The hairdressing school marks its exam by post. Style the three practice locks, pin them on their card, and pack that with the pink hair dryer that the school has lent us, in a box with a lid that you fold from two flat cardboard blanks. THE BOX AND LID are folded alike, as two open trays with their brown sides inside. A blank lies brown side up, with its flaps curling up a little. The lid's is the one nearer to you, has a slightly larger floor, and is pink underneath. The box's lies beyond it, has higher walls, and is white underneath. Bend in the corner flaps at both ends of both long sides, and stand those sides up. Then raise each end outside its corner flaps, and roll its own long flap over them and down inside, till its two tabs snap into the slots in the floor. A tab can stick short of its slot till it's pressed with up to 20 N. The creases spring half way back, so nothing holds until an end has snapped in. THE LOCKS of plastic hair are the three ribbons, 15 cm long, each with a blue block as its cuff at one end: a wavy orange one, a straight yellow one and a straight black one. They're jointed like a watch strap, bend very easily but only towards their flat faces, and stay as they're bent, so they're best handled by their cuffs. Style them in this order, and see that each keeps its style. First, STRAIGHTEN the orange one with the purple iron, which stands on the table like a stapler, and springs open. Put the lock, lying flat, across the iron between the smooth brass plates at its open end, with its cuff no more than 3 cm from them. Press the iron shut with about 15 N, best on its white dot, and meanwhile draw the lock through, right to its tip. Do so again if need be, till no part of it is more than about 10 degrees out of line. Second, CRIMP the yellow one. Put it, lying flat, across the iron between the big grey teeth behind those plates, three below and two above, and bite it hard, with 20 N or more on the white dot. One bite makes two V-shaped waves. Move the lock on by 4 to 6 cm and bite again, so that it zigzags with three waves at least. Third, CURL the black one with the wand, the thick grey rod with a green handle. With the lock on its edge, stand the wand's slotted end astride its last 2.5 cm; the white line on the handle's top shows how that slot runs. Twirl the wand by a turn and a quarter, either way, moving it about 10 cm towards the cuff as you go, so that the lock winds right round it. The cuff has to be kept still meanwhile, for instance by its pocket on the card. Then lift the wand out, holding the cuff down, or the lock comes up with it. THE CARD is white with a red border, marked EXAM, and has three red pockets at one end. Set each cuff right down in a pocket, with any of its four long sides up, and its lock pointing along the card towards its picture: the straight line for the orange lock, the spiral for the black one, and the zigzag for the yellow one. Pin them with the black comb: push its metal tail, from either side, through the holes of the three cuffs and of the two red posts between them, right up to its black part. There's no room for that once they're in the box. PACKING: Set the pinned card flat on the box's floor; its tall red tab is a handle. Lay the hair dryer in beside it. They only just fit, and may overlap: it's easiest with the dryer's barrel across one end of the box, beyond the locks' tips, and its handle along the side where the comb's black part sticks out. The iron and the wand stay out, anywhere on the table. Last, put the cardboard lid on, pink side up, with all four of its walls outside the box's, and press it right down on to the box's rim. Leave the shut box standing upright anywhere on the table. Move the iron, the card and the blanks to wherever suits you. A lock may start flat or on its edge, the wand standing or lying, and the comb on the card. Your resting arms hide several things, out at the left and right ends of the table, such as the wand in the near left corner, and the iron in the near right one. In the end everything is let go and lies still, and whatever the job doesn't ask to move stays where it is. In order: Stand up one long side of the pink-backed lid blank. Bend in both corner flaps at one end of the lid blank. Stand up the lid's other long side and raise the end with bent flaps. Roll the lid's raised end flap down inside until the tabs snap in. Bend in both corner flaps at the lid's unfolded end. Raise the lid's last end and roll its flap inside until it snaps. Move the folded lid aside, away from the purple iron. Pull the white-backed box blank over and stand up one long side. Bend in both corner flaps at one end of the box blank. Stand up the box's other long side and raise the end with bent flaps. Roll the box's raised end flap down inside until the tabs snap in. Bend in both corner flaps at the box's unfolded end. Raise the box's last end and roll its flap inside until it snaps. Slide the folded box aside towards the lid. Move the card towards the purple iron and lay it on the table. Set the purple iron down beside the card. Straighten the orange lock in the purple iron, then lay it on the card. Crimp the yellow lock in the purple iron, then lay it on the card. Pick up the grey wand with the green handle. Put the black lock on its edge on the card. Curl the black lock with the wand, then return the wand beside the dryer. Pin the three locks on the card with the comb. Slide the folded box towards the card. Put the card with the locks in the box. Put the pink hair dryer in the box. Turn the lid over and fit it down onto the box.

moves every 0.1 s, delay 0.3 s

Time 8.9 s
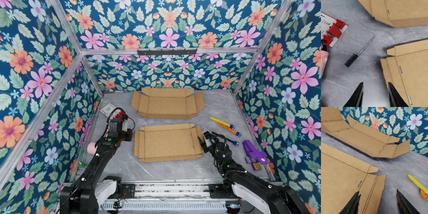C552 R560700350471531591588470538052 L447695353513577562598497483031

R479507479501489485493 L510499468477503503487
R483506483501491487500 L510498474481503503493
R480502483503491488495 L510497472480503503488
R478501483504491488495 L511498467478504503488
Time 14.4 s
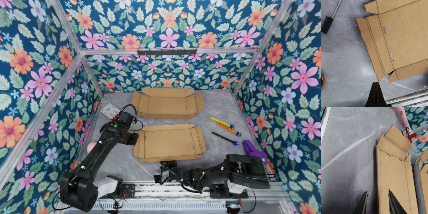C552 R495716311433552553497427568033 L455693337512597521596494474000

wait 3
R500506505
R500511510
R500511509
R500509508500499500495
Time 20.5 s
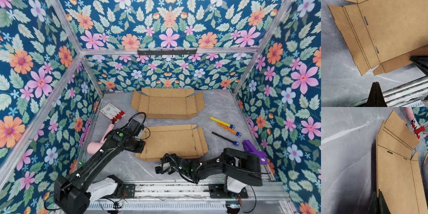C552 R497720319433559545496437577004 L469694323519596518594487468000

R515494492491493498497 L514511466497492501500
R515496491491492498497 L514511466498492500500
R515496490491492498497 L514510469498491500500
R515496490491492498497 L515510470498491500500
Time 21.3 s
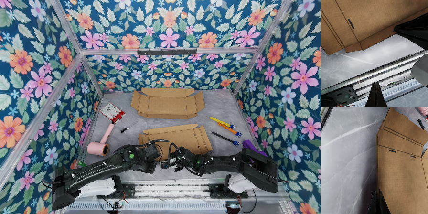C552 R505718317431569524488457590004 L484697299522597511593482469000

R512493491494489498497 L520510475500492499500
R514491491492487498497 L513507487501492499500
R516491489491486498497 L506504499502492498500
R518491488489485497497 L502500506503493498500
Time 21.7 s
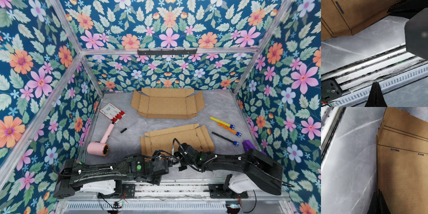C552 R510719314433574510481470593004 L492700286521597507594481471000

R520492485489484496497 L500500507503495499500
R521494483488483495497 L498500507503497500500
R522496482487483495497 L498500507503497500500
R521500482488484495497 L497501507504498500500
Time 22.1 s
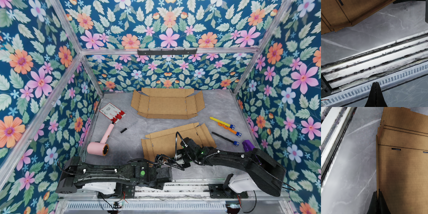C552 R514718314435576498474481595004 L493701285522597507595480476000

R520503482489485495497 L498501506504498500500
R517504483492487496497 L497501507504498500500
R513503486494489497497 L497501506503498501500
R509503489497492499497 L497501506503498501500
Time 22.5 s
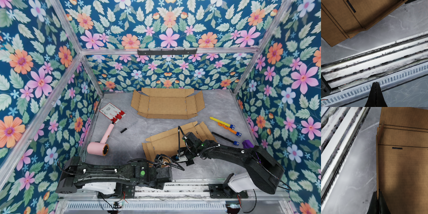C552 R519718312439577482464494593003 L494701285523597508595480476000

R506503492499493500497 L497501506503498501500
R505504495500495500497 L497501506503498501500
R504506496501495500497 L497501506503499501500
R504508496501496500497 L497501506503499501500
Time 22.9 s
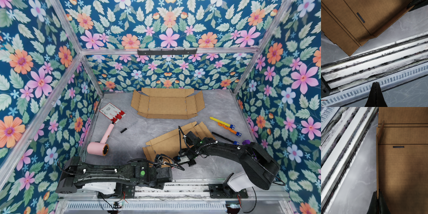C552 R521719309442577474459501591003 L494701285523597508595480476000

R504509496502496500497 L497501505503499501500
R505509496502496500497 L497501505
R506508496502496499497 L497501505
R507508496502496499497 L497501504
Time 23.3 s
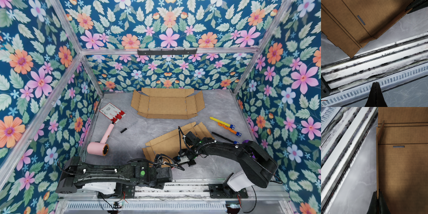C552 R521720309441576472459502591003 L494701285523597509595480477000

R507508496502496499497 L497501504
R507508496502496499497 L497501504
R507508496502496499497 L497501504
R507508496502496499497 L497501504
R506508496502497498497 L497501503
R506508496502497498497 L497501502
R506508496502497498497 L497501502
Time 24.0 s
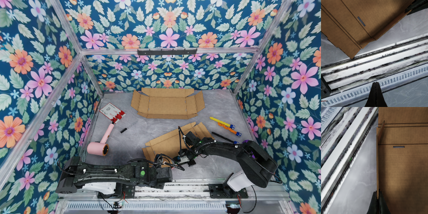C552 R521720309441576472458501591003 L494701286523597510595480477000

R507508496502497498497 L497501501
R507508496502497498497 L497501501
R507508496502497498497 L498501500
R506508496502497498497 L497501500
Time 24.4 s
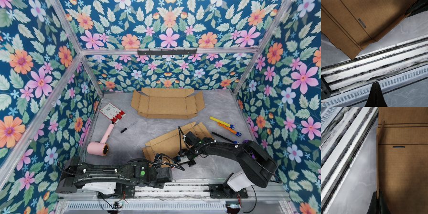C552 R521720309441575472458501591003 L493701286523597511595480477000

R507508496502497498497 L497501500
R507508496502497498497 L497501501
R506508496502497498497 L497501501
R507508496502497498497 L497501500
R507508496502497498497 L498501500
R507508496502497498497 L503513508500501500500
R507508496502497498497 L508525515500503500500
R506508496502497498497 L512537521500505501500
R507508496502497498497 L510531514499506501500
R507508496502497498497 L511527508499507499500
R507508496502497498497 L510525504499506497500
R507508496502497498497 L505530504499505498500
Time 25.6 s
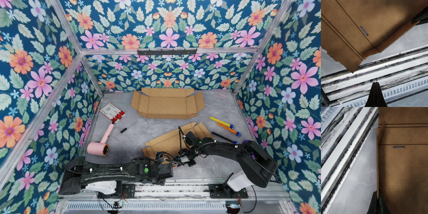C552 R521720309441575472458501591003 L495709293520597512596483477000

R507508496502497498497 L501532504498504499500
R507508496502497498497 L499522508498503498500
R507508496502497497497 L499512511498503497500
R506508496502497497497 L497505514499503497500
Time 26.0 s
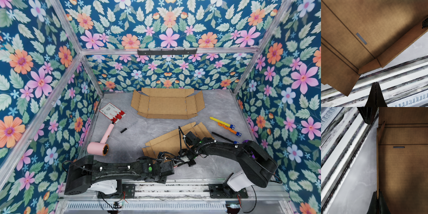C552 R521720309441575472458501591003 L495717295520597512595483475000

R507508496502497497497 L495504514499504498500
R507508496502497497497 L494504515499505499500
R507508497502498497497 L495503516499505499500
R507508496502497497497 L497494513499505499500
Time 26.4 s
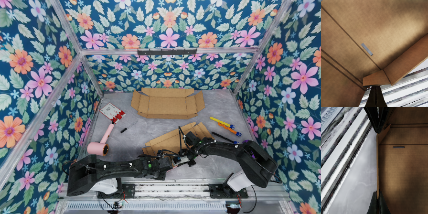C552 R521720309440575472458501591003 L495719299521597512595482476000

R507508497502498497497 L498487509499505499500
R507508497502497497497 L497477506499508498500
R507508497502498497497 L495470505500510498500
R507508497502497497497 L492474507502516498500
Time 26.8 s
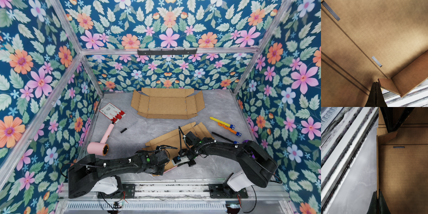C552 R521720309440575472458501591003 L492718305521597512595483475000

R507508496502497497497 L489482508503521499500
R507508497502497497497 L487491510504525500500
R507508497502497497497 L487494511505529499500
R507508497502498497497 L489494512506531498500
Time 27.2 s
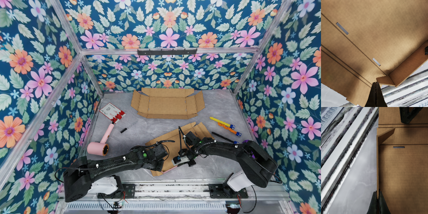C552 R521720309440575472458501591003 L490711310524596513592482465000

R507508496502497497497 L490494511507533498500
R507508496502497497497 L490497510507533498514
R507508497502498497497 L490498509506533497506
R507508497502498497497 L489498509506532496500
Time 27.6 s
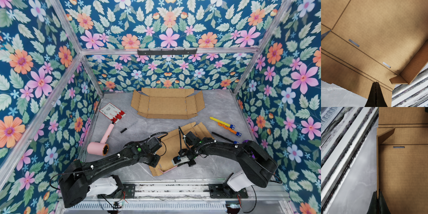C552 R521720309440575472458501591003 L486709316527595514583485447000

R507508497502498497497 L489499508505532495500
R507508497502497497497 L488499507505533493509
R507508497502497497497 L488500507505534491509
R507508497502497497497 L490500504504531490511
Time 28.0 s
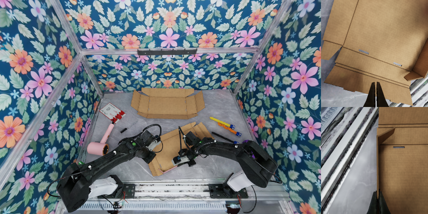C552 R521720309440575472458501591003 L480708323532594513566488425004

R507508496502497497497 L493501500502528490506
R507508496502497497497 L496503497501526490510
R507508497502497497497 L496503498500524490507
R507508497502498497497 L492501502500525487518
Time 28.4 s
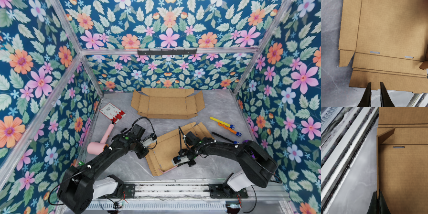C552 R521720309440575472458501591003 L474708327539591510547489413017

R507508497502498497497 L488500505501527484515
R507508496502497497497 L486497509502529481523
R507508496502497497497 L487495509503531478515
R507508497502498497497 L492498506505529478517
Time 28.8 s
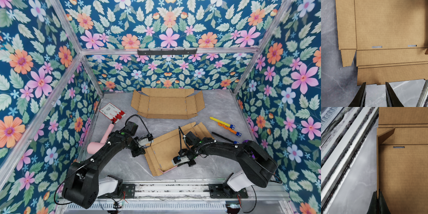C552 R521720309440575472458501591003 L468710330545589502534485407036

R507508497502498497497 L496501503506527478509
R507508497502498497497 L505507498509521480505
R507508497502497497497 L511509497510515482500
R507508497502498497497 L514509497510509485500
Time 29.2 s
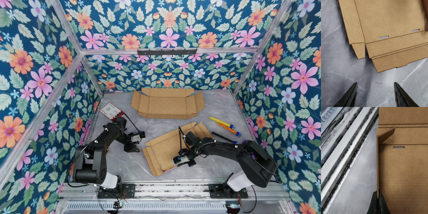C552 R521720309440575472458501591003 L460713335557582491508483402059

R507508497502498497497 L514511497508506486500
R507508496502497497497 L512510499507503488500
R507508497502497497497 L511508500506502489500
R507508497502498497497 L511506500505501490500
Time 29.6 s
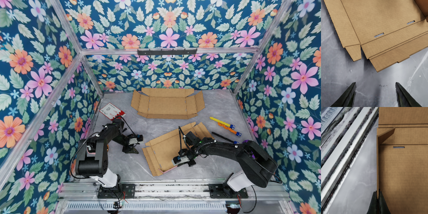C552 R521720309440575472458501591003 L462718334562578491497491400059

R507508497502498497497 L510505500504501490500
R507508496502497497497 L510506499503501490500
R507508496502497497497 L510506497503501490500
R507508497502498497497 L510503496502500490500
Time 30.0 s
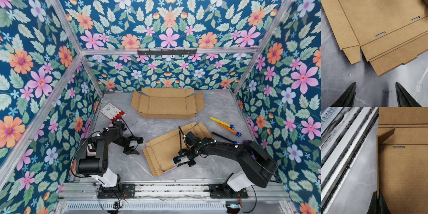C552 R521720309440575472458501591003 L462720335564577495496497400059

R507508497502498497497 L509500496501500491500
R507508497502498497497 L508497497500500492500
R507508497502498497497 L508496496499500492500
R507508497502498497497 L507497495499500492500
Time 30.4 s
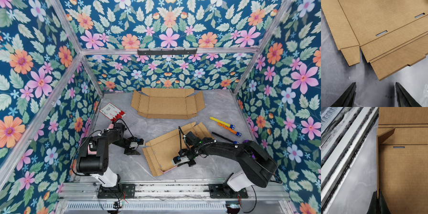C552 R521720309440575472458501591003 L463723336565576497495500400059

R507508497502498497497 L507497495498500492500
R507508497502498497497 L507497495498500492500
R507508497502498497497 L508497494498500492500
R507508497502498497497 L508496494498500492500
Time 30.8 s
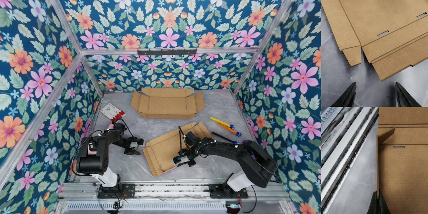C552 R521720309440575472458501591003 L463723336566575498495501400059

R507508497502498497497 L508496494498500492500
R507508497502498497497 L508496494498500492500
R507508497502498497497 L507496494498501492500
R507508497502498497497 L507496494498501493500
R507508497502498497497 L510495492498501490500
R507508496502497497497 L512494490497501488500
R507508497502497497497 L509495492497500491500
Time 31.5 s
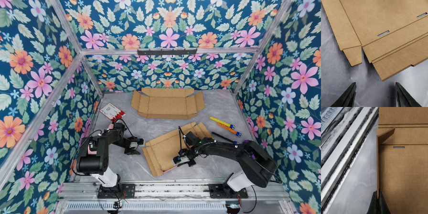C552 R521720309440575472458501591003 L463723336566575498495501400059

R507508497502498497497 L506498494498500494500
R507508497502498497497 L505498494498500495500
R507508496502497497497 L505498494498500495500
R507508497502498497497 L505498494498500495500
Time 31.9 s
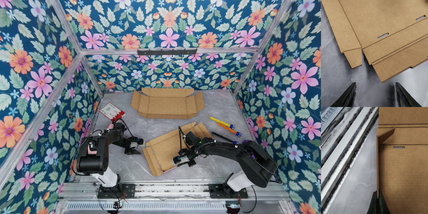C552 R521720309440575472458501591003 L464722336567574498495501400059

R507508497502498497497 L505498494498500495500
R507508497502498497497 L505498494498500495500
R507508496502498497497 L505498494498500495500
R507508497502498497497 L504498495498500495500
R507508497502498497497 L503498497499500496500
R507508497502498497497 L502499498
R507508497502498497497 L501500498
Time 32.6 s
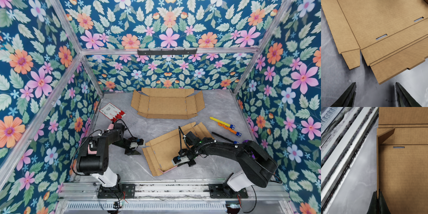C552 R521720309440575472458501591003 L465722335569572497495500400059

R507508497502498497497 L501500498
R507508497502498497497
R507508497502498497497
R507508497502498497497
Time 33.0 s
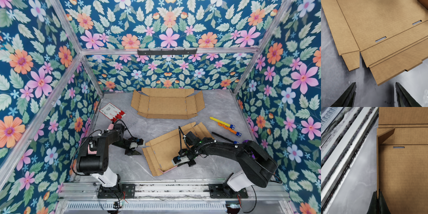C552 R521720309440575472458501591003 L465722335571571497495500400059

R507508497502498497497
R507508497502498497497
R507508497502498497497 L505502500498498500500
R507508497502498497497 L510503502498496500500
R507508497502498497497 L513500505496498501500
R507508497502498497497 L514496508494501501500
R507508497502498497497 L514491511493503501496
R507508497502498497497 L513489511491504501500
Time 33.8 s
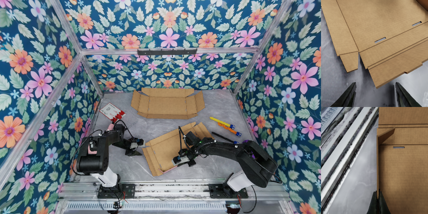C552 R521720309440575472458501591003 L467723334571571496497498400059

R507508497502498497497 L513488507490504501494
R507508497502498497497 L513488502489503502500
R507508497502498497497 L513487502489503502500
R507508497502497497497 L513487502489503502500
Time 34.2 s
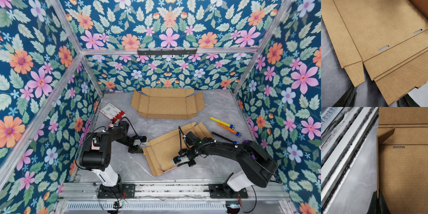C552 R521720309440575472458501591003 L471721337570570488492491401055

R507508497502497497497 L508492504494498501500
R507508496502497497497 L503497505500493501500
R507508496502497497497 L498502507508488501509
R507508496502497497497 L495504511514484500509
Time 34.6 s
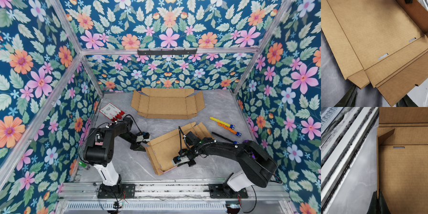C552 R521720309440575472458501591003 L474718338569570479489482402053

R507508497502498497497 L497502519517487500512
R507508497502498497497 L498502527517490500507
R507508497502498497497 L502501530514498500509
R507508497502498497497 L503501525510503500506
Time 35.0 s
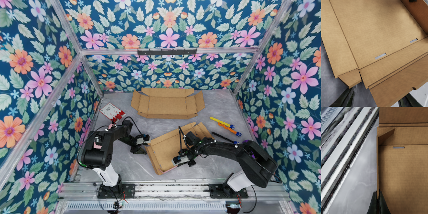C552 R521720309440575472458501591003 L473722336570570491500488401065

R507508497502498497497 L503501520507505501500
R507508497502498497497 L505500517506511501500
R507508497502498497497 L506498513506516500500
R507508497502498497497 L507497510505521500507
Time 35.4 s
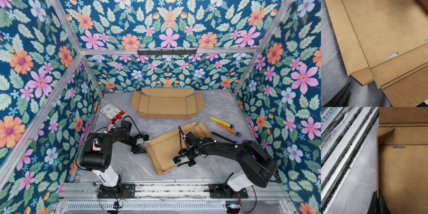C552 R521720309440575472458501591003 L473723341571570495499494400072

R507508497502498497497 L509497504503525501507
R507508497502498497497 L507497499502520501500
R507508497502498497497 L504497496501513501500
R507508497502498497497 L501498496501507501500
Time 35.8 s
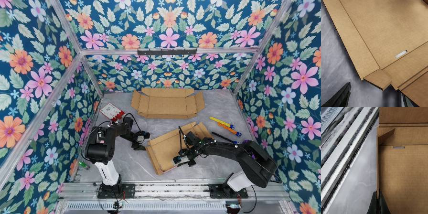C552 R521720309440575472458501591003 L475723345570570485481498402079

R507508497502498497497 L501498498501504502500
R507508497502498497497 L501498500501502502500
R507508497502498497497 L501499502
R507508497502498497497 L501499502
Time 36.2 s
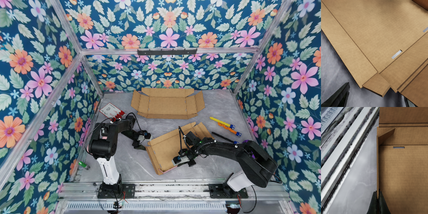C552 R521720309440575472458501591003 L476723344569570480474498403079

R507508497502498497497 L501499502
R507508497502498497497 L501499502
R507508497502498497497 L501499502
R507508497502498497497 L501499502
R507508497502498497497 L500499502
R507508497502498497497 L499499502
R507508497502498497497 L499499502
R507508497502498497497 L499500501
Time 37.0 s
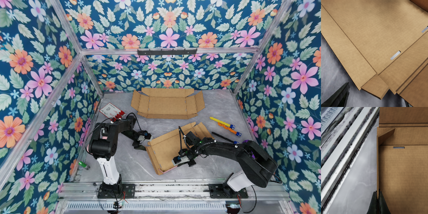C552 R521720309440575471458501591003 L476723344569570480473498404079

R507508497502498497497 L500499500
R507508497502498497497 L501499498500499503500
R507508497502498497497 L502499497500498504506
R507508497502498497497 L502499496501497505506
R507508497502498497497 L502498496501496506506
R507508497502498497497 L501497497502496506500
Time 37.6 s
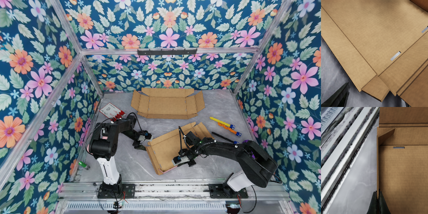C552 R521720309440575471458501591003 L477723343568570479473497404081

R507508497502498497497 L501497498503496505500
R507508497502498497497 L501497498502496505500
R507508497502498496497 L502497497502496505500
R507508497502498496497 L504496496502496505500
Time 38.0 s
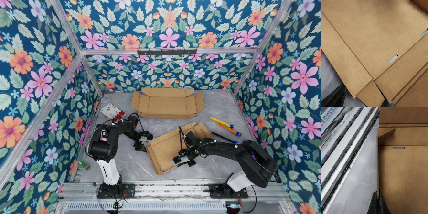C552 R521720309440575471458500591003 L478723341564574480475496403086

R507508497502498497497 L505495496502495505500
R507508498502498497497 L506494495501495505500
R507508498502498497497 L507493495501496504495
R507508497502498497497 L508493495502497504495
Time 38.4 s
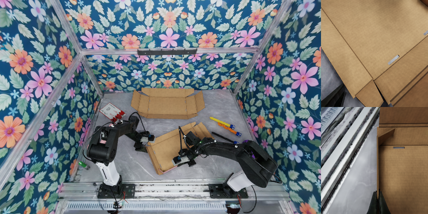C552 R521720309440575471458500591003 L478723341560578484478497402087

R506508497502498497497 L509493494503499502490
R506508497502498497497 L509493493503500501493
R507508497502498497497 L509493491504504499488
R507508497502498496497 L509494490504506498492
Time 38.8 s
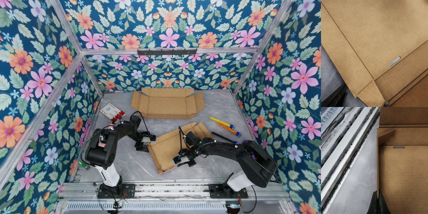C552 R521720309440575471458500591003 L479722342556582488481498402080

R507508497502498496497 L510494488502510497486
R507508498502498496497 L510495486501513497490
R506508498502498497497 L510496485499512497493
R506508498502498497497 L509497484497510497500
